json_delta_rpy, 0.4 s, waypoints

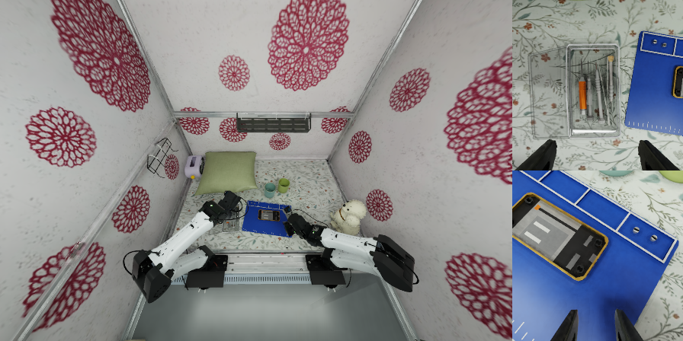R 201 -125 49, 59 31 -75, 47 -88 1, 32. L 201 201 156, 41 0 -91, 0 -100 0, 73. Camera -127 64 887, 66 -1 -75, -1 -100 1

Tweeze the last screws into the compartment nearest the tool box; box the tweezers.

{"right": {"position": {"x": -0.1, "y": 0.0, "z": -0.1}, "rotation": {"roll": 0.0, "pitch": 0.0, "yaw": -0.1}}, "left": {"position": {"x": -6.1, "y": 2.0, "z": 0.8}, "rotation": {"roll": 0.8, "pitch": 2.3, "yaw": 1.2}, "grip": 0.80}}
